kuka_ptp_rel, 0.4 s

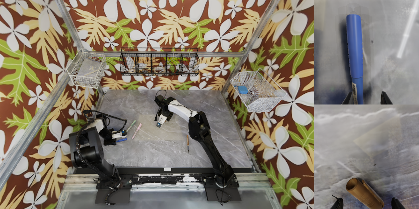R joints 37 146 129 -64 9 -113, 439 -8 23, 21 -3 -98, 51 86 8, 49. L joints 18 94 51 -50 11 95, 241 352 29, 0 -19 -98, -97 -22 4, 29. Camera -119 67 884, 63 -1 -78, -1 -100 0

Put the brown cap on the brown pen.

R: PTP_REL {A1 -0.03, A2 0.57, A3 -1.21, A4 0.86, A5 -0.11, A6 0.34}
L: PTP_REL {A1 0.06, A2 -0.13, A3 -0.06, A4 0.12, A5 0.00, A6 -0.05}
L: GRIP(29.9)
